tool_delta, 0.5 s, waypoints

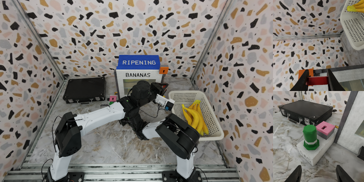R -92 714 416, -60 37 71, 76 0 64, 62. L 160 495 436, 80 13 58, -10 99 -8, 33. Camera 795, 1 77 64, 100 -1 0

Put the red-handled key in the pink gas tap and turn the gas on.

R494529478498523500501 L475492461497500479467
